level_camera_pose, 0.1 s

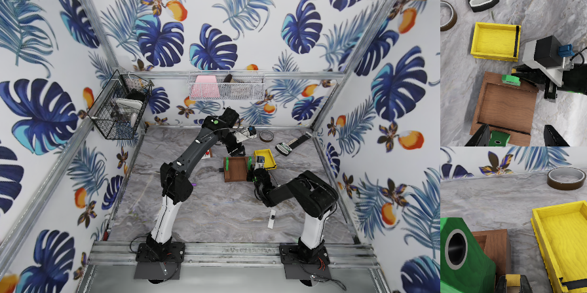R 185 844 543, -7 36 93, 99 12 3, 12. L 101 678 530, 56 82 13, 24 -1 -97, 49. Camera 907, 0 78 63, 100 0 0
R546711386493536593599512503012 L525669382556582513524499403049

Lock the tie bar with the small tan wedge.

R546712386492537593599513504000 L525669382556582513524499403050
